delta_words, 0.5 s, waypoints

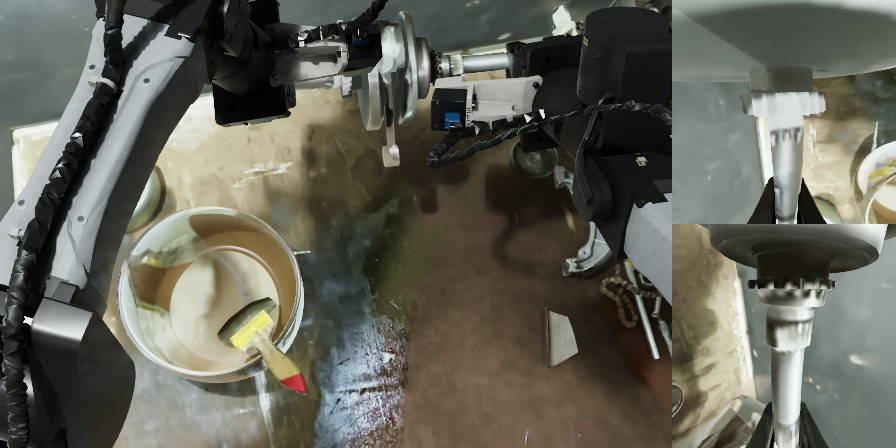R 174 644 397, -24 57 79, -7 -82 57, 18. L -54 645 369, 26 93 27, 10 25 -96, 15. Camera 822, 0 94 33, 100 0 0

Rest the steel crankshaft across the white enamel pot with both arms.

R left 132 down 14 near 98 tipnear 4 ccw 11 tipright 2 close 18 L left 121 down 12 near 141 tipnear 4 ccw 11 tipright 2 close 15
